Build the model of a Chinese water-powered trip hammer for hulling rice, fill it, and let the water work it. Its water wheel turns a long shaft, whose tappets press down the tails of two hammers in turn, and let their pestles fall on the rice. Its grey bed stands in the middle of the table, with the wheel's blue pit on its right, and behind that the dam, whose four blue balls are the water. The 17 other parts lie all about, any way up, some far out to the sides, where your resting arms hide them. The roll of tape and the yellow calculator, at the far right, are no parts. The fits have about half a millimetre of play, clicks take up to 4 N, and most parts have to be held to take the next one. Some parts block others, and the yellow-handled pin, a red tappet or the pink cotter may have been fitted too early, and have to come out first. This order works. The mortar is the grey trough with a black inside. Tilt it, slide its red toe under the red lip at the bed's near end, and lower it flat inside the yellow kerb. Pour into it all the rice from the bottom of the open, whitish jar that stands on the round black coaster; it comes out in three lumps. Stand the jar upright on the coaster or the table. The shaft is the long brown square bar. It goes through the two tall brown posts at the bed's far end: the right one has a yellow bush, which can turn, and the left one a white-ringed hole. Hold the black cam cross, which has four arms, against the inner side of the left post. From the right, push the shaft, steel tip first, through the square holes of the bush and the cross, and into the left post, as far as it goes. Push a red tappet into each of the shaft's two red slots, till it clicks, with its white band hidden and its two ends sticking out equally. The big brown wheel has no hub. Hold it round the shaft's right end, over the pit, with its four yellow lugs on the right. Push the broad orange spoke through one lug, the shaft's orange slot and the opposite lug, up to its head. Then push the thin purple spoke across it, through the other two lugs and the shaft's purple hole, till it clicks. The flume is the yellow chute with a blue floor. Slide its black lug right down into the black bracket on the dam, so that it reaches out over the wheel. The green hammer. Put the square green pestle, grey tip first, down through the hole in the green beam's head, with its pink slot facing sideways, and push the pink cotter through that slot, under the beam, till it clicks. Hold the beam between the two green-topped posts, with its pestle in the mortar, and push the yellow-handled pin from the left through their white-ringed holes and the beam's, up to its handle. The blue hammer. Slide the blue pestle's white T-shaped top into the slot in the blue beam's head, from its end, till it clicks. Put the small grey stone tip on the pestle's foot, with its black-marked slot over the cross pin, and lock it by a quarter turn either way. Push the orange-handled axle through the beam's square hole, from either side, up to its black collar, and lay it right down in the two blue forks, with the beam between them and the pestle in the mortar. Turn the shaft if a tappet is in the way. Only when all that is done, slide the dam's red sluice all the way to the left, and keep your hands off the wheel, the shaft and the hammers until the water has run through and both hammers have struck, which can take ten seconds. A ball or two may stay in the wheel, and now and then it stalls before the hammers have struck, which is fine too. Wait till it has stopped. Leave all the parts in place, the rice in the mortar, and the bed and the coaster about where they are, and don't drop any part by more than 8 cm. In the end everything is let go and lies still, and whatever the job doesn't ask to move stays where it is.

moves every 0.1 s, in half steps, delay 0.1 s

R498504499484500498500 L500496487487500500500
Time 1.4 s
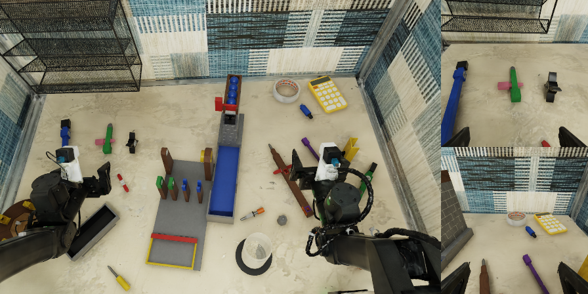C561 R559672343494511599600501506094 L409686341502542591600497499094

R497506497468500499500 L502492477475500497500
R494492498456500497500 L502464471464498499500
R493490495448500498500 L503436474457498501500
R495510492436500495500 L503436474452496502500
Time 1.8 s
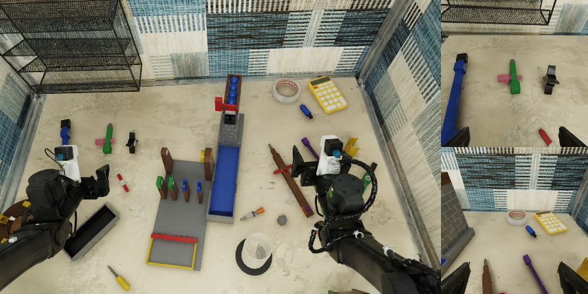C561 R558666344493519598600501507094 L409683339503551586600496499094

R497532484427502494500 L506458466446496501500
R499538478423502495500 L504484455438496501500
R500532472426502494500 L504488450435494502500
R500520470429504495500 L502482454438494501500
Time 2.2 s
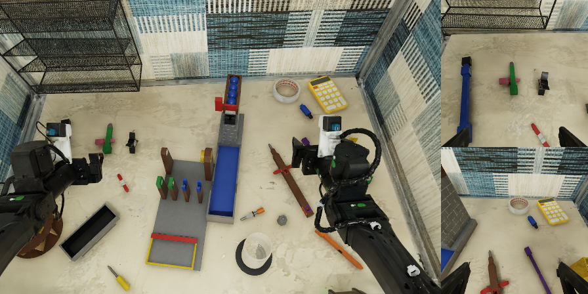C561 R557661346493543590600501507094 L410670339502566575600497500094

R498522470429504495500 L504482455438494501500
R499524468427504494500 L504480455438492501500
R500520466429504495500 L504476455440492501500
R502516465437504496500 L504478465455494500500
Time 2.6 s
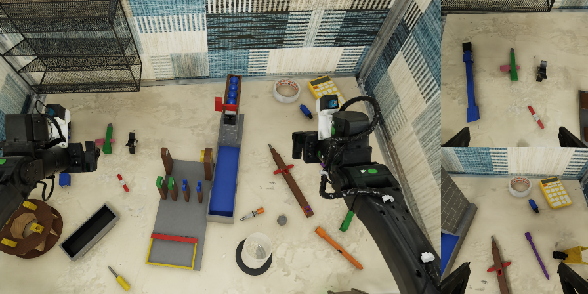C561 R556658347495566575600500506094 L411663338500582557600498502094

R503516463448504496500 L502484473468494501500
R503518463456502497500 L501490479478496501500
R502516467463502497500 L502490488485496501500
R502510473469502497500 L501484496491496501500
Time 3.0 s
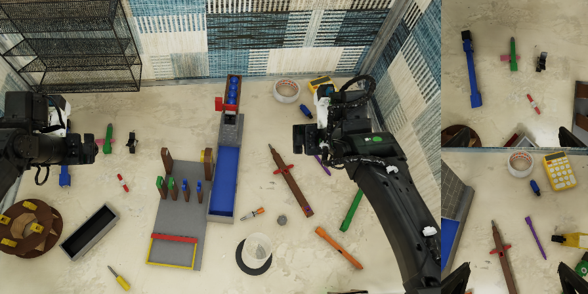C561 R556657346496581559600500506094 L411659337500589545600499503094

R499508478477502498500 L501486496493496502500
R500502483479502499500 L501490496
R498498489479502499500 L500494494
R498492495477502498500 L500494494
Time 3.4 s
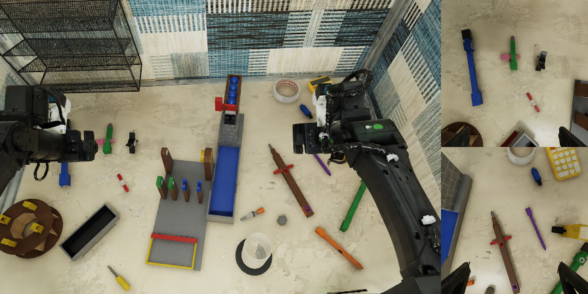C561 R556657344497586551600500506094 L412658337499590543600499503094

R498496493479502499500 L500494496
R499504487484502498500 L499492497
R501508481485502499500 L501494498
R500508483490502498500
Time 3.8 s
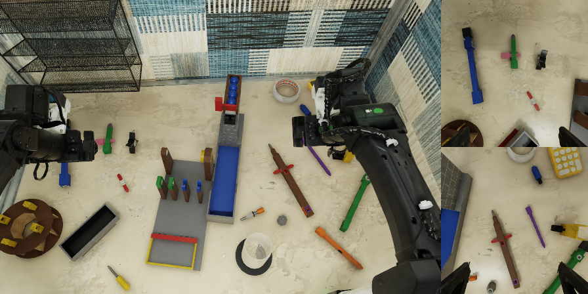C561 R556655345497589546600500506094 L412657337499591542600500504094

R500504487492502499500
R501504492494502500500
R502502494
R501502496
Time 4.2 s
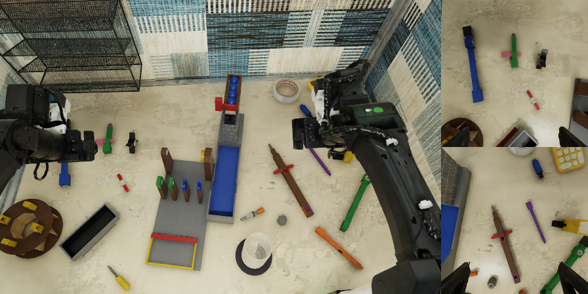C561 R556656344498590543600500505094 L412657336498591541600500505094

hold
hold
hold
hold
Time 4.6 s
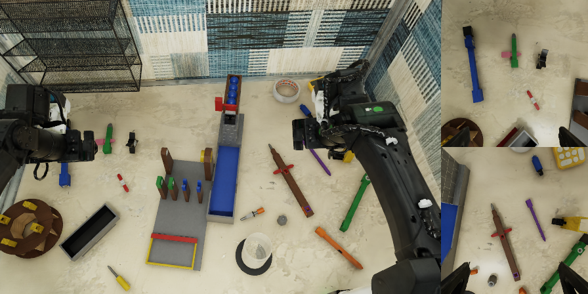C561 R556656343498591542600500505094 L412657336498591541600500505094

hold
R502500473 L500500472
R503500441 L501500441
R502502437 L502500437
R505494423 L503494422
R506492419503502499500 L504496420
R507502407 L504506403496500499500
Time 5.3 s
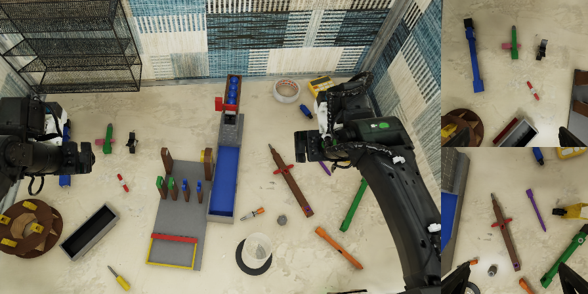C561 R556656334498591542600500505094 L412657327498591542600500505094

R506502421498500499500 L502506420
R506504419496502500500 L502506420
R506508415 L502512413494498500500
R507512400494502500500 L503516399492498499500
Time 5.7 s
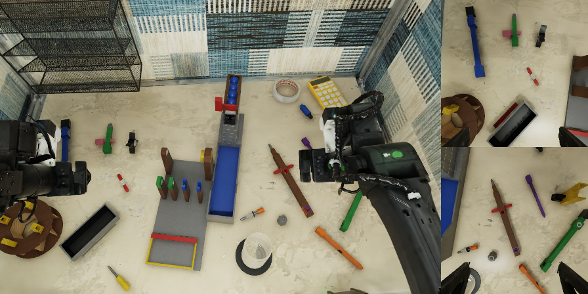C561 R557655323498591542600500504094 L412656316498591542600500505094

R505510417 L503512416494498500500
R506508419 L501510417494498500500
R507512424 L501514422493498502500
R508516422494500498500 L499516421493500502500
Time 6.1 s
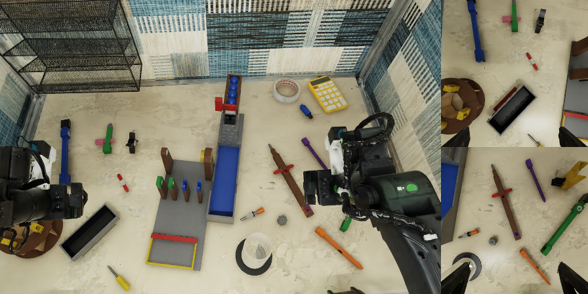C561 R557655311498591542600500504094 L413656304499591542600499505094

R507512430 L499516427493500502500
R507512441 L497516439493498502500
R506516460494502500500 L499518457493498502500
R504514465 L501516464
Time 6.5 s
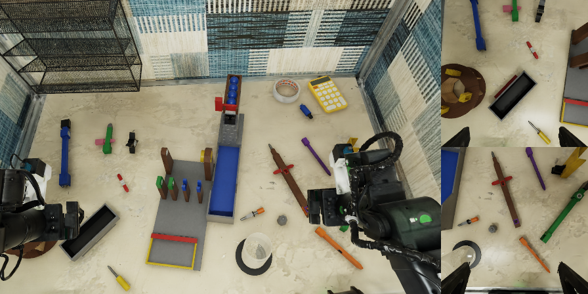C561 R558654302498591542600500504094 L413655295498591542600500505094

R503514469496500499500 L499514468496500500500
R502510467 L500512466498500499500
R502510467500500500500 L500512466
R503508469502500501500 L499512468500500500500
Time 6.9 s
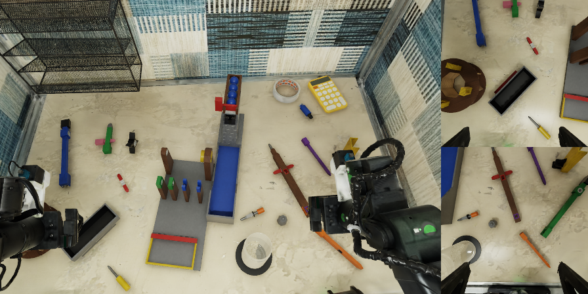C561 R558654299498591542600500505094 L414655292498591542600500505094

R503512469 L500514470
R502512471 L500514470
R501512479 L500514477
R504512484 L500514483
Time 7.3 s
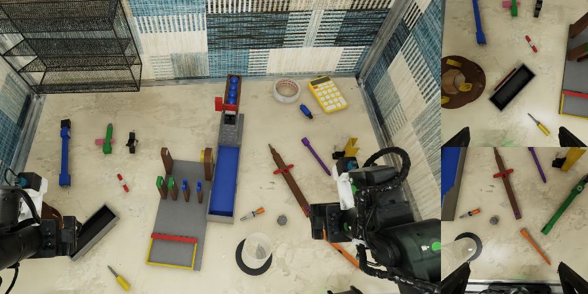C561 R558654295498590544600500505094 L414655289499590544600499504094

R504514489 L498516489
R503514491 L498516489
R503512491 L497516490
R503512491 L497516490
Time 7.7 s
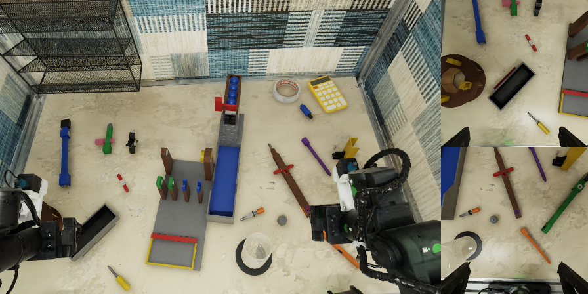C561 R558654295498590543600500505094 L414655288499590543600500504094

R503510492 L496512492
R501506496 L498504495
hold
hold
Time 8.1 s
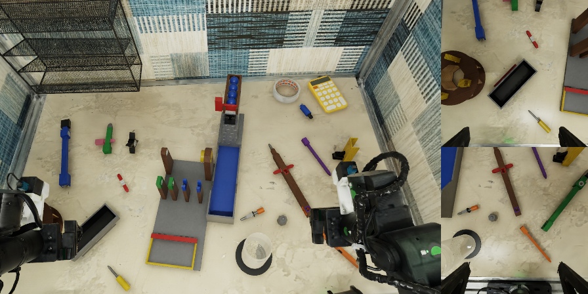C561 R558655294498591542600500505094 L414656287498591542600500504094

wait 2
R493496530506494500500 L500514504494512504500
R487492559513490500500 L500528511486526508500
R486492561514490503500 L502526511486526508500
R480492576514486503500 L503532516483528506495
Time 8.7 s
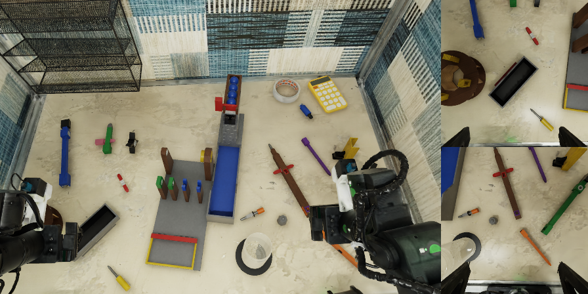C561 R557655296498589545600500506094 L414658287498592539600502500094

R478492588514484503500 L503534520482530508495
R477490585514484503500 L501534520483528506500
R476488594514484503500 L503536520482532508500
R474482599516482504500 L502542522478534507500
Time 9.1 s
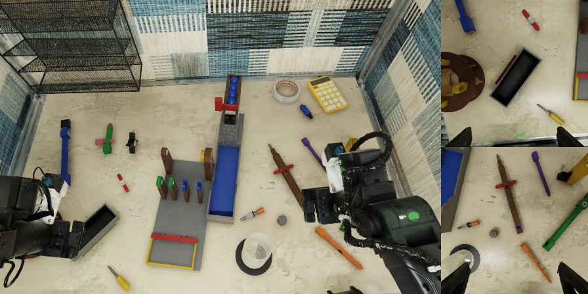C561 R556658307496590544599499510094 L413665289497596527599507488090

R479472586518486504500 L504532518483530505500
R481476574516488504500 L503538520481532506493
R485482565512490502500 L501544520478534509493
R486482548509490503500 L501554522471538510494
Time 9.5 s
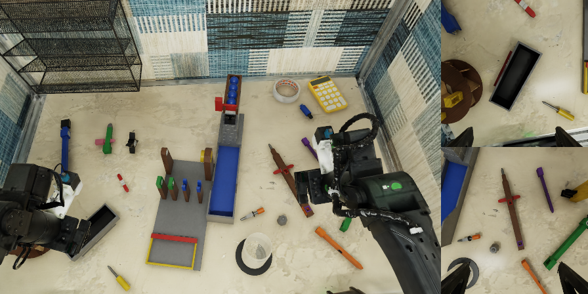C561 R553659317494589546599499514094 L413671291496599516596508473085

R491482537508492503500 L500558523469540510500
R492480523509494503500 L498554523468542512500
R493478519509494503500 L499548521471542510500
R493480519508494503500 L502530518480534508500
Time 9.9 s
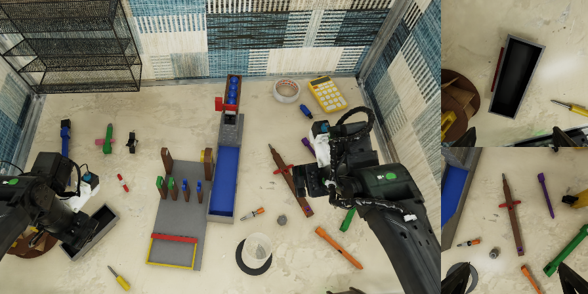C561 R553659320494589546599499516094 L413681294492600498590506457082

R494480517508494503500 L501520520485530505500
R494484515508496503500 L501514522487526506500
R497492509 L501518520485524505500
R496498505 L503518516485522505500
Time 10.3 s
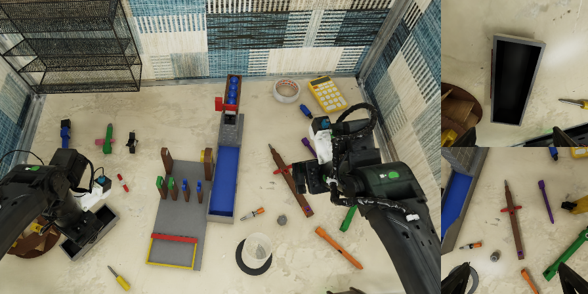C561 R552657322492587549598500518094 L412686295488599489583504445082

L501514513488518504500
L503510514490516503500
L504510512491514501500
L506510513489512500500
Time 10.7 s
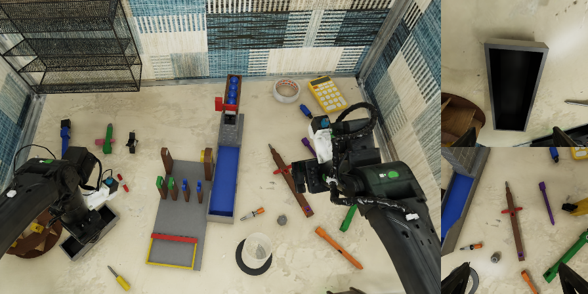C561 R552657322491587549598500518094 L412690297484597483579502439082

L505510510489510500500
L505504508492508499500
L505498504496508499500
L505496504496506499500
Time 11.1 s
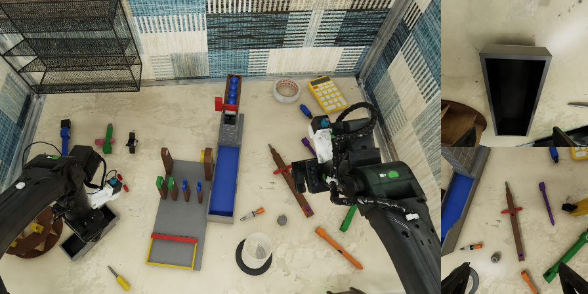C561 R552657322491587549598500518094 L412692298483597480577501437082

L505496504496506499500
L505494504
L504496500
L502498494
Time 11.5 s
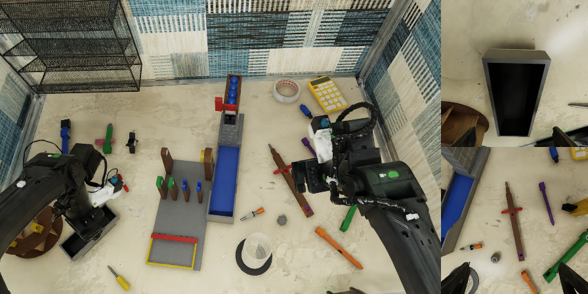C561 R552657322491587549598500518094 L413691299483597481576501435082

L501500492
L500500494
hold
hold
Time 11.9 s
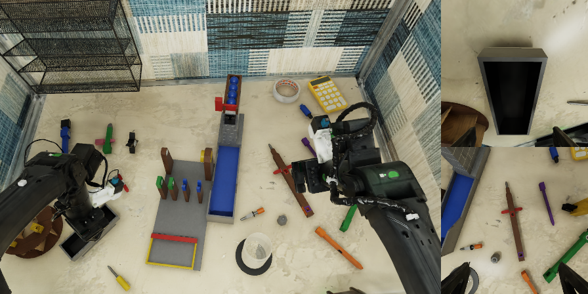C561 R552657322491587549598500518094 L413691298483596479575499434082

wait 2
L498518506504500500500
L495532509506500500500
L493544512508500501500
L492546510506500500500
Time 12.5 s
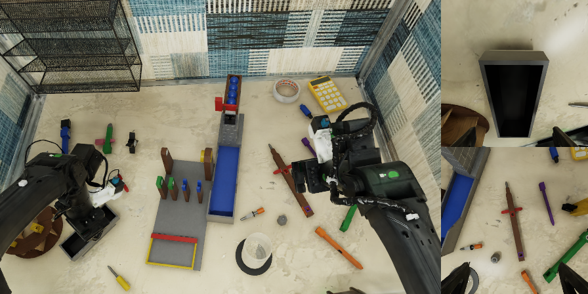C561 R552657322491587549598500518094 L413693299483597480575500434082

L494536511506500500500
L493528506
L492526497502498501500
L491526490
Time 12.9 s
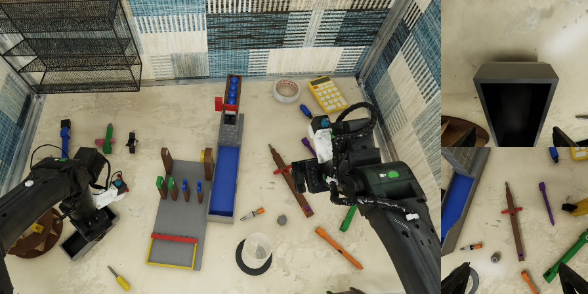C561 R552657322491587549598500518094 L413697300483597482574501433082

L490526488497498503500
L490526488
L490526488497498503500
L489520490
